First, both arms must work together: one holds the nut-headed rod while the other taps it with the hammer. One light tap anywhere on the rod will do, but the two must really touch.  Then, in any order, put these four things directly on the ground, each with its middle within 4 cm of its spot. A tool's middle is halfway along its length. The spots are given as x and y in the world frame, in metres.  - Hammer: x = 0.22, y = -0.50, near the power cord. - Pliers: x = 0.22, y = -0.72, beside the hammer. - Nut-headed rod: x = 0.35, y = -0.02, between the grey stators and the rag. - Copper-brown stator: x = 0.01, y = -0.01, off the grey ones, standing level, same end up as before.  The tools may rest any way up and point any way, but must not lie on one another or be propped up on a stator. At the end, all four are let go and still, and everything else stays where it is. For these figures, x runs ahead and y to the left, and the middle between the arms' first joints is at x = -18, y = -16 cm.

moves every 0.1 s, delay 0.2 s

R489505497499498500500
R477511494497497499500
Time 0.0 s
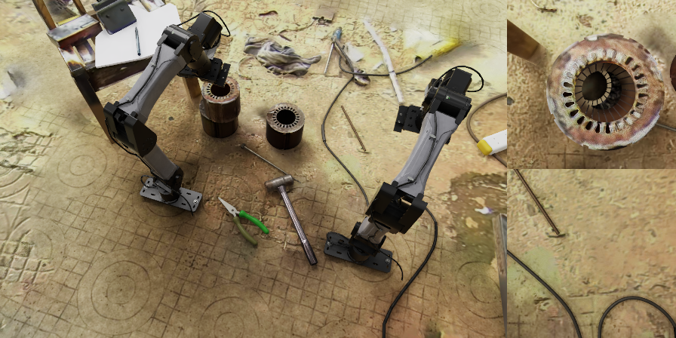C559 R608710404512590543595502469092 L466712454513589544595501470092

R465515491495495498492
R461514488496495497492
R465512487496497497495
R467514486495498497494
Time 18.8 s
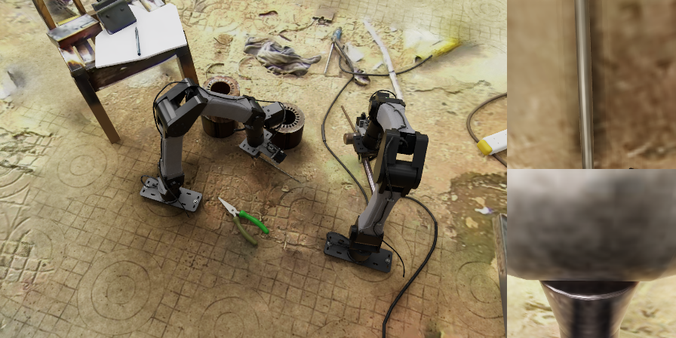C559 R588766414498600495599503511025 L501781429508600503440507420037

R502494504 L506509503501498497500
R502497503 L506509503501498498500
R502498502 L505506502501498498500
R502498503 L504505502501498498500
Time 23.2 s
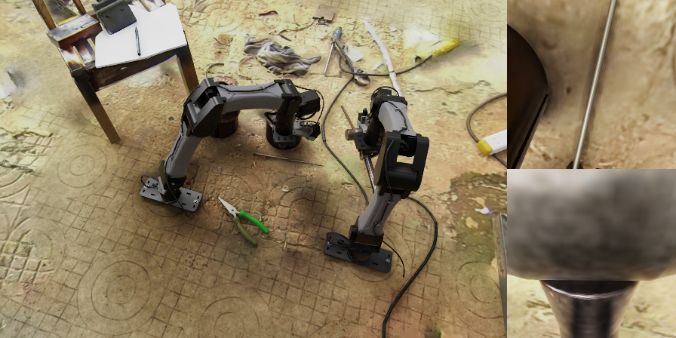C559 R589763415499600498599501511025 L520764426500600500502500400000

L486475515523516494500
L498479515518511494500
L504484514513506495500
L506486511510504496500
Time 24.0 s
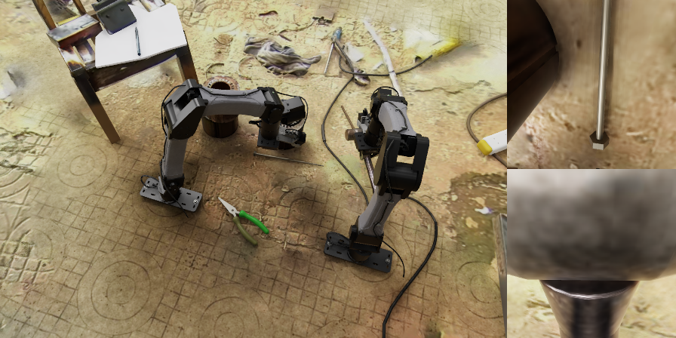C559 R589763415499600498599501511025 L510763428501599517485517403000

L504486506507502496500
L504486506507501496500
L503487506507501497500
L503487506507501497500
L503487505507501497500
L503487505507501497500
L503487505506501497500
L503487506506501496500
L504487506506501496500
L503487506506501496500
L503487505506501497500
L503487505506501497500
L503487505506501497500
L503487506506501496500
L504487506506501496500
L503487505506501496500
L503487504506501497500
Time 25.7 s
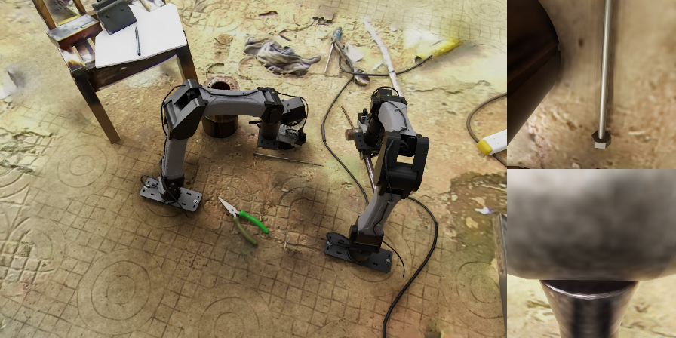C559 R589763415499600498599501511025 L510763429500598518484518403000

L502487504505501497500
L502488504505501497500
L502488504505501497500
L503488504505501497500
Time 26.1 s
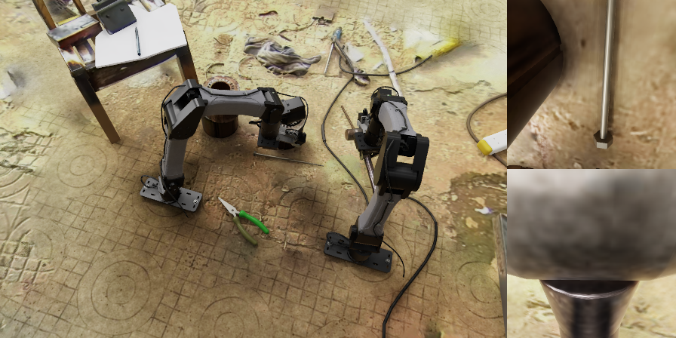C559 R589763415499600498599501511025 L510763429501598519484518403000

L503497504505501497514
L503505504505502497514
L502518505505503497527
L504525505504503497517
L506517506505503496509
L509516507505502496500
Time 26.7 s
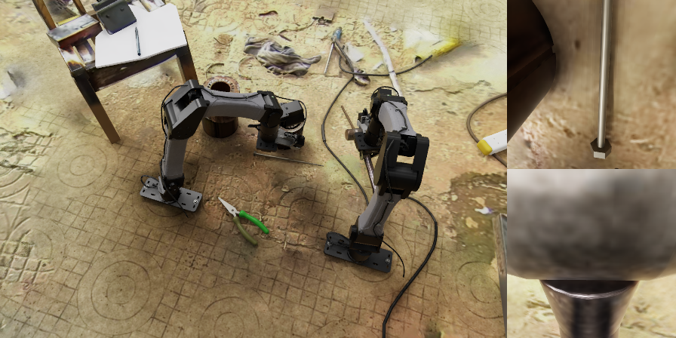C559 R589763415499600498599501511025 L509768429500598519483518403025

L509519507504502496500
L507522506504502498500
L505518505503502499500
L505516505503501499500
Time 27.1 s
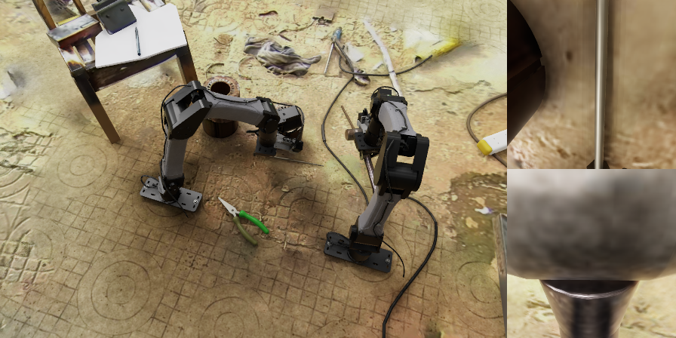C559 R589763415499600498599501511025 L510774429503598520482520404029

L505514505503501499500
L504514505503501500500
L502515504
L502512504
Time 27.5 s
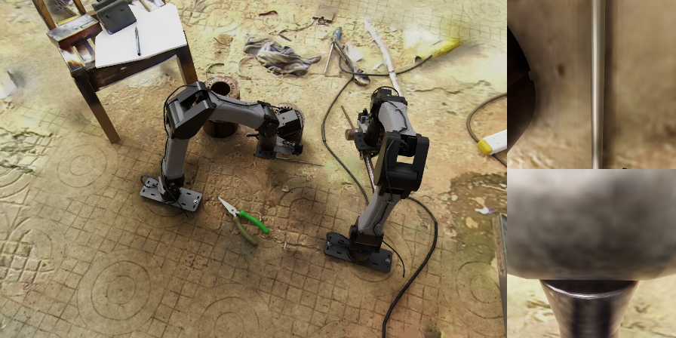C559 R589763415499600498599501511025 L510778429504598520481521404029

L501511504
L502512504
L501512504
L501510504
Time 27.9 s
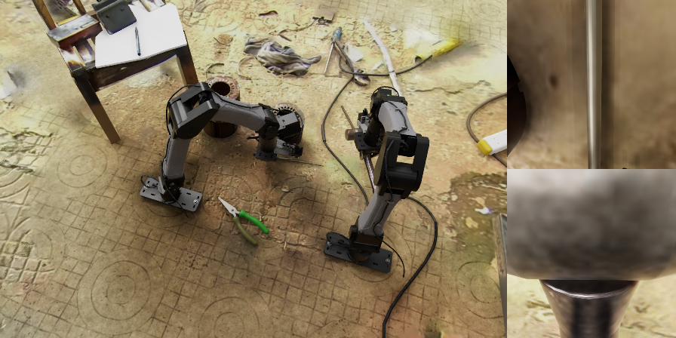C559 R589763415499600498599501511025 L510781429505598520481521404029

L501507504
L501504504
L501504504
L501505504
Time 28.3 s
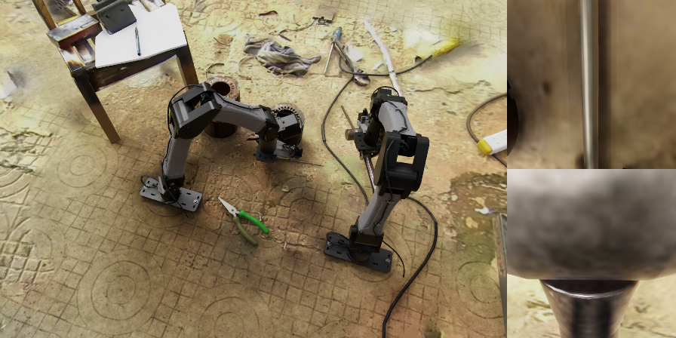C559 R589763415499600498599501511025 L510783429504598520481521404029

L501505504
L501504504
L501504504
L501505504
L501506504
L501506504503500500470
L501506504503500500470
L500506503503500501489
L500505503502500501493
L500505503502500501493
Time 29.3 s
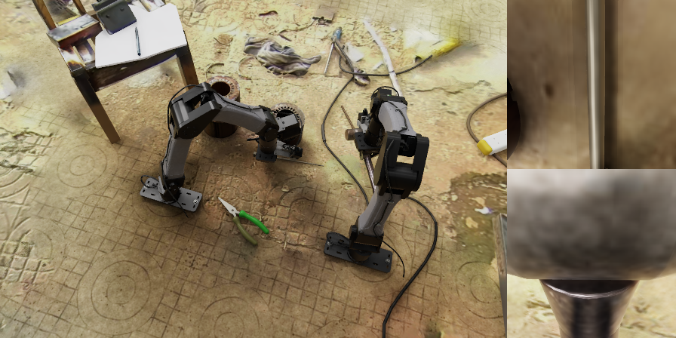C559 R589763415499600498599501511025 L511783430505598521481521404007

L500505503502500501493
L500495502
L499485500
L499472499
L499459497
L500448496499495499493
L501441497497490497493
L506445495493484497493
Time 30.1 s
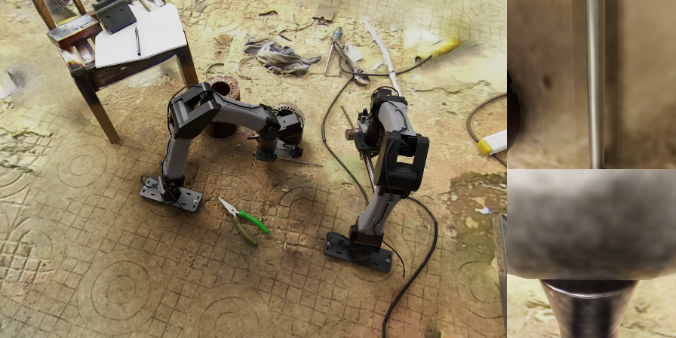C559 R589763415499600498599501511025 L510781429503598520481520404007

L509454492489480498493
L511464487486477499493
L511476485484475502493
L505488486485479505493
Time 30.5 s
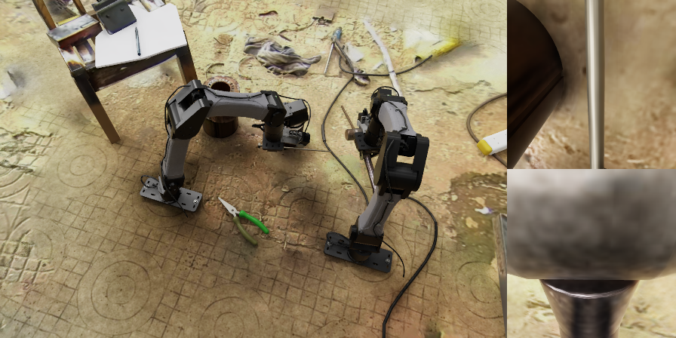C559 R589763415499600498599501511025 L516765428506598517492517402007

L500493487488484505493
L498492489490487504493
L500490491492489503493
L504489493493490502493
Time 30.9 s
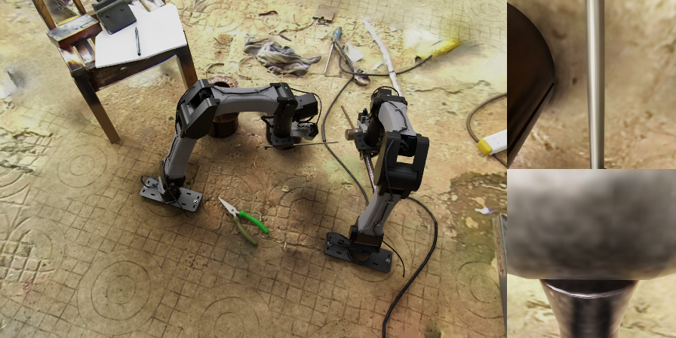C559 R589763415499600498599501511025 L520762426502600507509506401007

L503491494494492501493
L499493495496494501493
L497495495496496501493
L498495497497497501493
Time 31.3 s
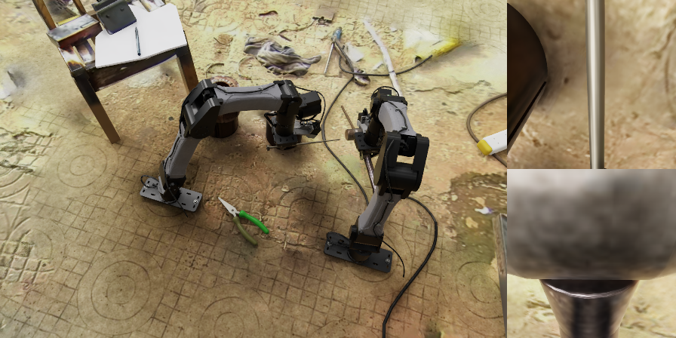C559 R589763415499600498599501511025 L521760424501600503515502401007

L498495497497497501493
L498495497498497501493
L499495497498497501493
L499495498498497501493
L499495498498498501493
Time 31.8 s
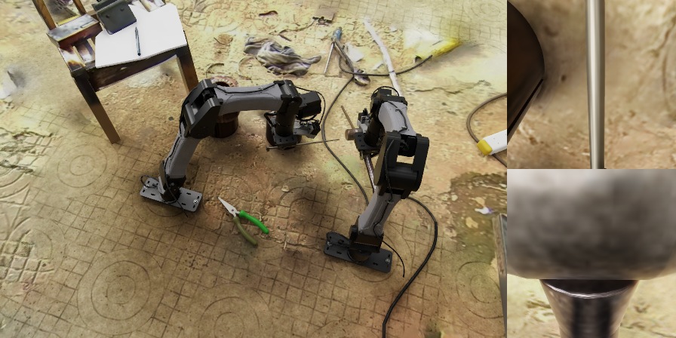C559 R589763415499600498599501511025 L521760424500600502517502401007

L499495498498498501493
L499494498498498501493
L499494498498498500493
L500494498498498500493
L500494498498498500493
L500494498498498500493
L500494498498498500493
L500494498498498500493
L500495498
L499498499
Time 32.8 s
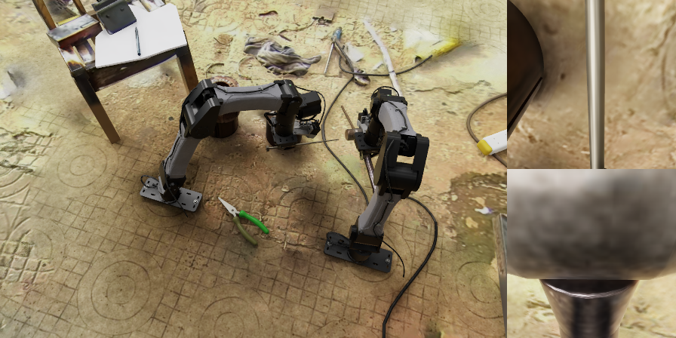C559 R589763415499600498599501511025 L521760424500600501517501401007

L498500499
hold
hold
hold
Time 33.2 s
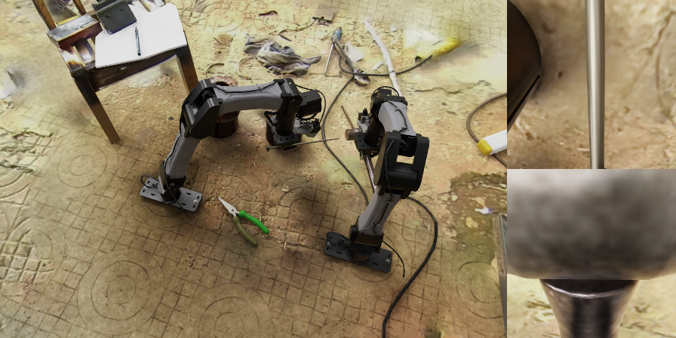C559 R589763415499600498599501511025 L521759423500600500518500402007

R495500501500498500490
R490500502500496500490
R485500502500494500490
R482500502500493500490
R484500502500493500490
R486500501500494500490
R489500501500495500490
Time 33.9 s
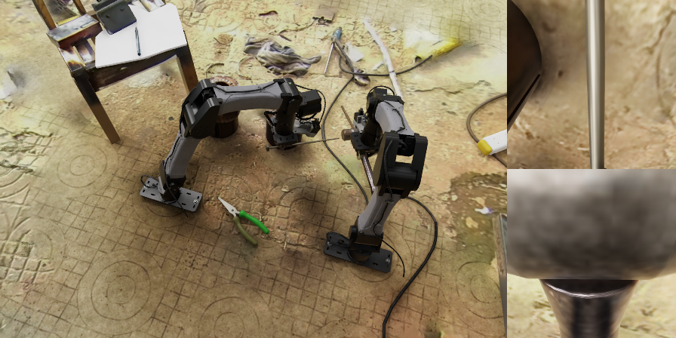C559 R585763416499600498599501515025 L521759423500600500519500402007

R488500501500495500490
R490500500500496500490
R489500500500496500490
R488500500500495501490 L502500501
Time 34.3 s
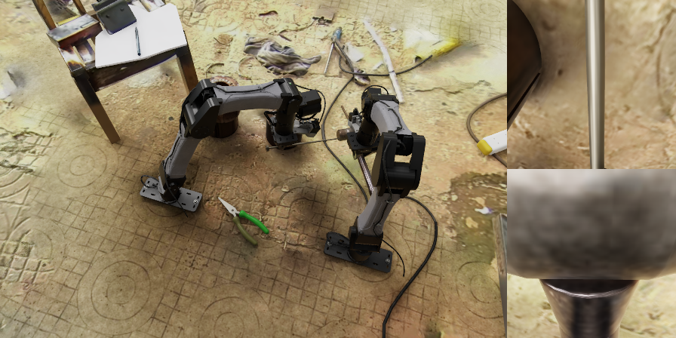C559 R583763416500600498598500518025 L520759423499600500519500402007

R486500500500495501490 L502500501
R487500500500496502490 L503500501
R487500500500496502490 L504500501
R488500499500497503490 L505500501
